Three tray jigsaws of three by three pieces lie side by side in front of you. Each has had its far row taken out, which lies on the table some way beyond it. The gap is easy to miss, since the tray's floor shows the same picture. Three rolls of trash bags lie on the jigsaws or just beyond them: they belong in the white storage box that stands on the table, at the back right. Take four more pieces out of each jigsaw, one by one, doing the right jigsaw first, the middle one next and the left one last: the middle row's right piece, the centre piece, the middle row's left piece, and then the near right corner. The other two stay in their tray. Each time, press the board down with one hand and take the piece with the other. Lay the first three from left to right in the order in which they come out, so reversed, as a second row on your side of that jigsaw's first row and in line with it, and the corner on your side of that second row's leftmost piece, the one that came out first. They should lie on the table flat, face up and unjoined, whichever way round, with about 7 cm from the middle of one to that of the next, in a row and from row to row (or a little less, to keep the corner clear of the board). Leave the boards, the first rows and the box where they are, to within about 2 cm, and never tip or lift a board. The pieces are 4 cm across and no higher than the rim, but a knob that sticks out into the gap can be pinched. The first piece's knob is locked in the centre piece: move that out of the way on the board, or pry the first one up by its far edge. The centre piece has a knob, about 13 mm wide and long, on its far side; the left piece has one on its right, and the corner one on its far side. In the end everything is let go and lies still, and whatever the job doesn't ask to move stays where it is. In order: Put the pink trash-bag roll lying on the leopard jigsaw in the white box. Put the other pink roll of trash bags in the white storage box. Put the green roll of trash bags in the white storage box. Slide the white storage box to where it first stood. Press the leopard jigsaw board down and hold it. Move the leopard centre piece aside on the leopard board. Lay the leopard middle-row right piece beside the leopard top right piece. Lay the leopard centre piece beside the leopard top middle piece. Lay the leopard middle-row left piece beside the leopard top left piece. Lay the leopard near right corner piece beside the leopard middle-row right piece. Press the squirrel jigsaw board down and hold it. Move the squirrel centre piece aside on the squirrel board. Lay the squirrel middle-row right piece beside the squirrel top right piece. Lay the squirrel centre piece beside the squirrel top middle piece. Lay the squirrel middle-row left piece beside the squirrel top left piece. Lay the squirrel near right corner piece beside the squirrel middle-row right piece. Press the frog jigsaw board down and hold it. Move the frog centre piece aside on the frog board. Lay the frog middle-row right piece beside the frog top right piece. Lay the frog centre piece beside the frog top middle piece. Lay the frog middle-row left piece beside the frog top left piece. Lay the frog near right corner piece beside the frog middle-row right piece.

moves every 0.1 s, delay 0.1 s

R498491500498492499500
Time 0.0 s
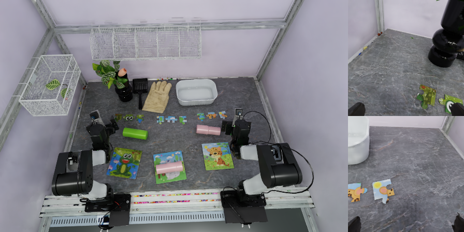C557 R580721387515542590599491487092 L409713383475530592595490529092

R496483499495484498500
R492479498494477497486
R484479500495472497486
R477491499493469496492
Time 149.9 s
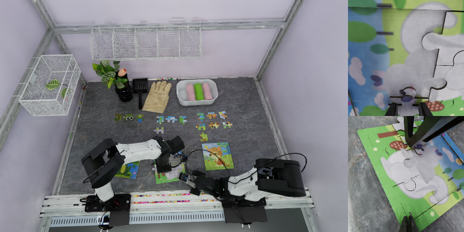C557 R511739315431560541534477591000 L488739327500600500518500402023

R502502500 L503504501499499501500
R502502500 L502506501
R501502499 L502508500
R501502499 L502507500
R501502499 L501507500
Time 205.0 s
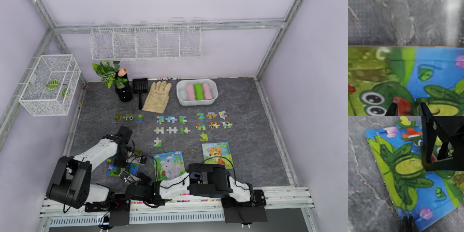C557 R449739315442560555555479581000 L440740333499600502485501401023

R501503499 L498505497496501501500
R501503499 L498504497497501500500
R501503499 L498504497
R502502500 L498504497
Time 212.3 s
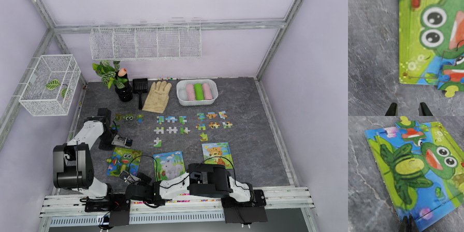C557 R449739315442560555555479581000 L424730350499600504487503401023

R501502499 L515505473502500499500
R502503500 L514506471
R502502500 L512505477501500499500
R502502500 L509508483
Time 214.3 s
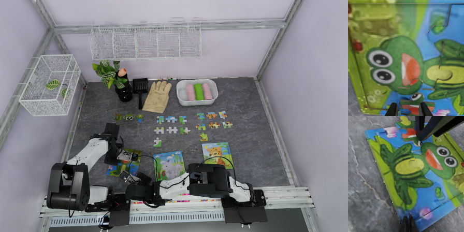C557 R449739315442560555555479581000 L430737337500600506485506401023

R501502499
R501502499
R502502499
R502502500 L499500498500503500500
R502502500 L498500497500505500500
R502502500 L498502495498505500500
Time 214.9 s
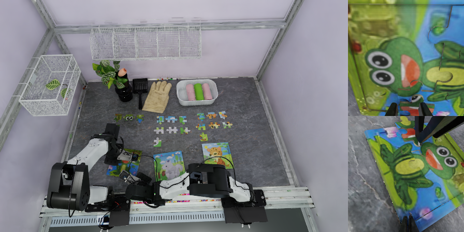C557 R449739315442560555555479581000 L430737336500600506485506401023

R501502499 L499504495497505500500
R501502499 L499504496497503500500
R501502500 L499505495496502500500
R501502500 L499503496497502500500
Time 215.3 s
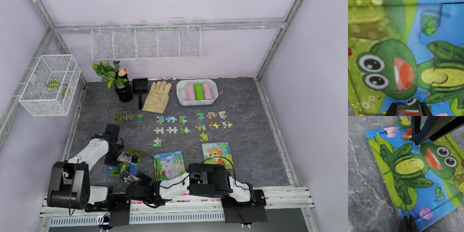C557 R449739315442560555555479581000 L430738335499600504482504402023

R501502500 L499502497
R502502499 L499503497497501500500
R501502499 L499505495496501500500
R501502500 L499506495496501500500
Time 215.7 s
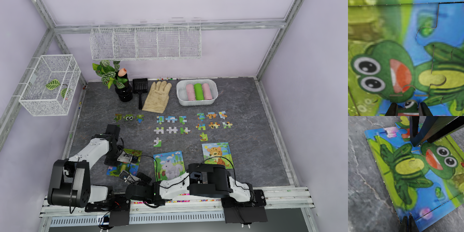C557 R449739315442560555555479581000 L430739335499600502482502402023

R502502500 L499505495496501500500
R502502500 L499504495496501500500
R501502499 L499504495497501500500
R501502499 L499504495497501500500
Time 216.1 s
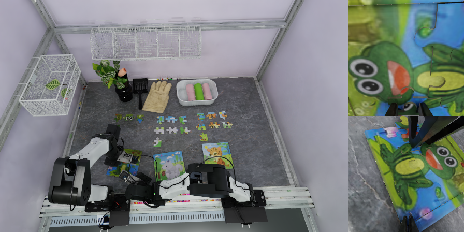C557 R449739315442560555555479581000 L430740334499600501482500402023

R502502499 L499504495497501500500
R502502500 L499504495497501500500
R502502500 L499504495497501500500
R502502500 L499504495497501500484
R501502499 L499504495497501500484
R502502499 L499505495497501500493
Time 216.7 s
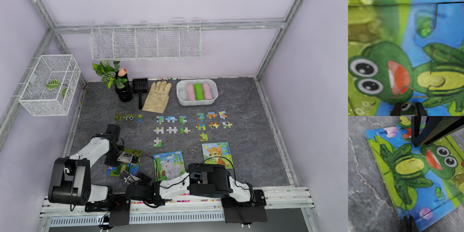C557 R449739315442560555555479581000 L430740335499600501482500402013

R502502500 L499504495497501500500
R502502500 L499504495497501500500
R502502500 L499504495497501500500
R501502499 L499502497498501500490
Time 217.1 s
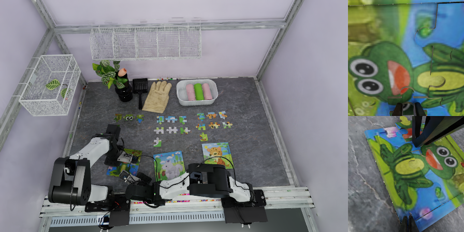C557 R449739315442560555555479581000 L430740335499600500482500402012

R501502499 L499499498499501500490
R502502500 L499495498
R502502500 L499492498
R502502500 L499489498
R501502499 L499485498
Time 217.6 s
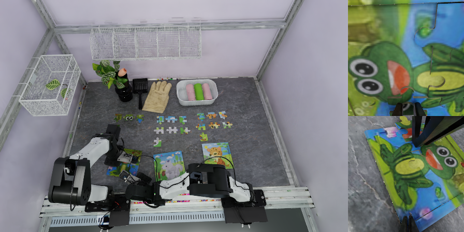C557 R449739315442560555555479581000 L430739334499600500482500402012

R501502499 L499486500
R502502499 L499488502
R502502500 L499491502
R502502500 L499492502
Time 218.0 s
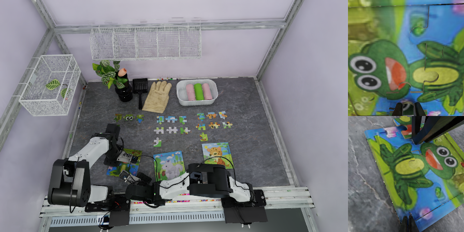C557 R449739315442560555555479581000 L430738334499600499482499402012

R502502500 L499493503
R501502499 L499494503
R501502499 L500496501
R502502500
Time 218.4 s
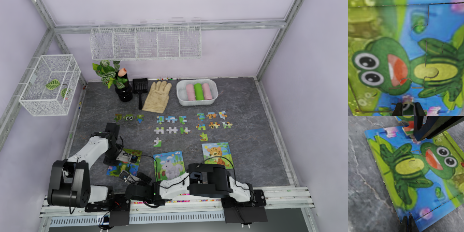C557 R449739315442560555555479581000 L430736334499600499481499402012

R502502500
R502502500
R502502499
R502502499
R502502500 L502497508
R502502500 L505494516501498500490
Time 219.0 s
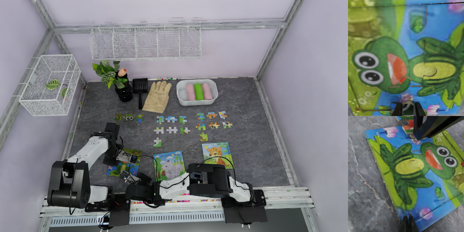C557 R449739315442560555555479581000 L430736334499600499481499402012

R502503500 L509495529500497500490
R501502499 L512499535499495500490
R502502499 L513503538498494500490
R502502500 L510504527498495500490
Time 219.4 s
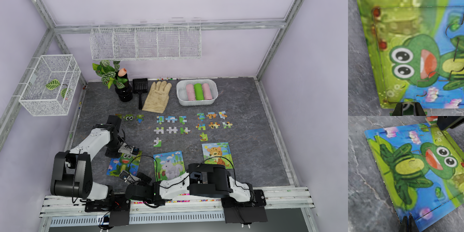C557 R449739316442560555555479581000 L432733344499600501482501402012

R502502500 L510504528499494500490
R502502500 L512505531499494500490
R502502499 L514505538498494500490
R501502499 L511506529498495500490
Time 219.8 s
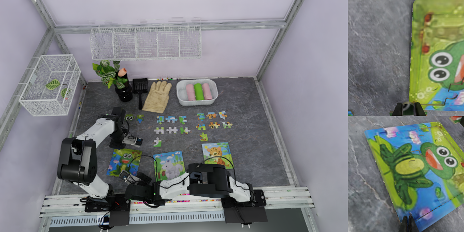C557 R449739316442560555555479581000 L435733356499600502486501401012

R502502500 L511506527498494500490
R502502500 L511507527497494500490
R502502500 L514507535497494500490
R501502499 L511508526497495500490
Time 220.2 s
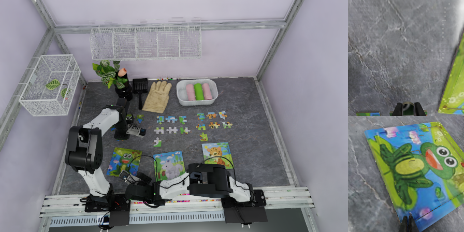C557 R449739316442560555555479581000 L438732368500600502491502400012

R501502499 L511511524497494500490
R502502499 L511514525496494501490
R502502500 L511515525496495501490
R502502500 L510519520496495501490
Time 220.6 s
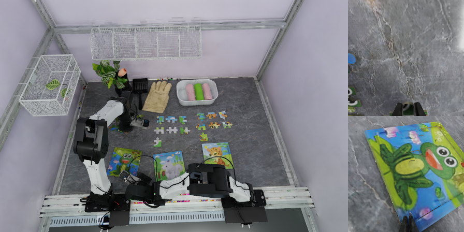C557 R449739316442560555555479581000 L441733379500600503495503400012

R502502500 L507522511496496501490
R502502500 L504522505496497501490
R501502499 L503520501497498501490
R501502499 L502515499
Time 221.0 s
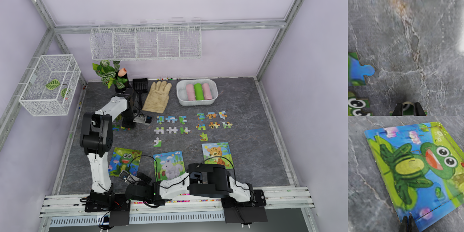C557 R449739316442560555555479581000 L443737384500600501497501400012

R502502499 L502512500
R502502500 L503508500499498500514
R502503500 L502504500499498500512
R502503500 L502497500499499500509
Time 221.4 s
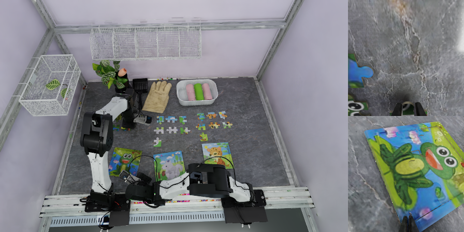C557 R449739316442560555555479581000 L443737384500600501498501400018

R502502499 L503491500
R502502499 L502486492
R502502500 L500483483499501500500
R502502500 L497486468500502500500
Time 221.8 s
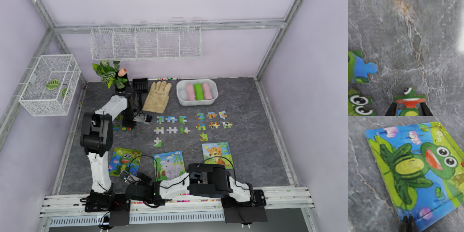C557 R449739316442560555555479581000 L443734384500600501498501400023

R502502500 L495491457501503500500
R501502499 L494498452501504500500
R502502499 L494501457503505500500
R502502500 L495503461504505499500
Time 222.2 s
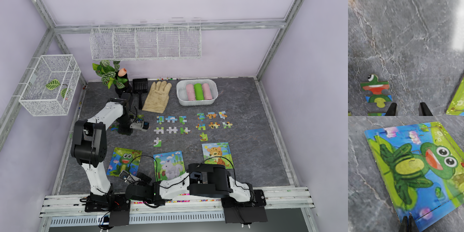C557 R449739316442560555555479581000 L441731369499600499496499400023

R502503500 L495502462505505499500
R502502500 L495502463505505499500
R501502499 L495502462505505499500
R502502499 L495503462505506499500
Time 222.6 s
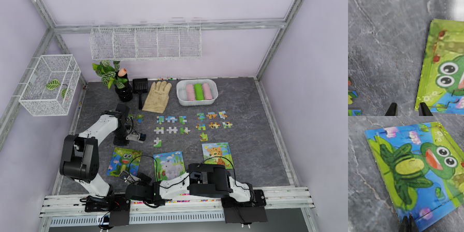C557 R449739316442560555555479581000 L438730355500600502492502400023

R502502499 L495504463504505500500
R502502500 L496505467503505500500
R502503500 L497506473502504500500
R502502500 L497506480502503500500
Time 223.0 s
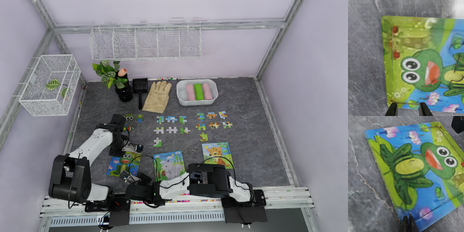C557 R449739316442560555555479581000 L436730341501600506488506401023

R502502500 L498509484501503500500
R501502499 L499512487
R501502499 L499513488
R502502499 L500514493
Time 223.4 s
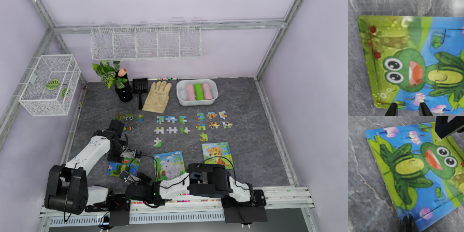C557 R449739316442560555555479581000 L435731337501600507486507401023

R502502500 L501513497
R502502500 L501513500
R502502500 L501512500
R502502500 L501513500
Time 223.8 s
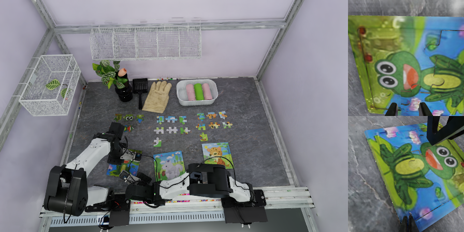C557 R449739316442560555555479581000 L435733336501600507486507401023

R502502500 L501514499
R502502499 L501513498
R501502499 L501511498
R502502499 L501509498
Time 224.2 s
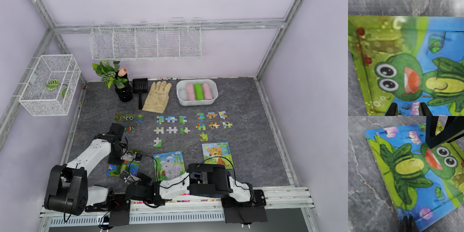C557 R449739316442560555555479581000 L435735336501600508486508401023

R502502500 L501508497
R502502500 L501508497
R502502500 L501508497
R502502500 L500507497
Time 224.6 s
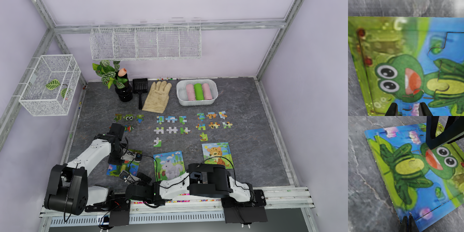C557 R449739316442560555555479581000 L436735336501600508485508401023

R502502500 L500504499
R501502499
R502502499
R502502499
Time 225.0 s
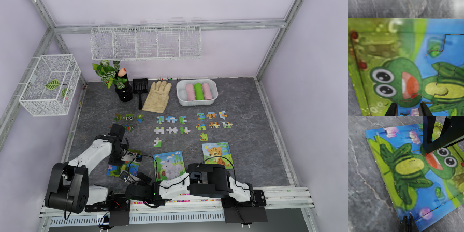C557 R449739316442560555555479581000 L436737336501600507485507401023

R502502500
R502502500
R502503500 L499503497498501501500
R502502499 L498507495496501501500
R502502499 L498508494496500501500
R502502500 L498507494496500501500
R502502500 L499504497
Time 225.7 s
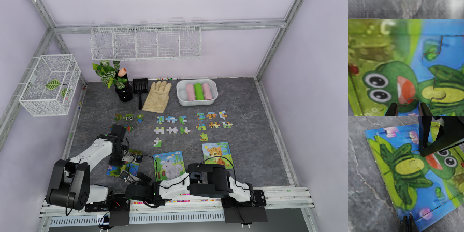C557 R449739316442560555555479581000 L435739335500600503485503401023

R502502500 L499502499
R501502499 L499503498498500501500
R502502499 L499505497496500501500
R502502500 L498506496496500501500
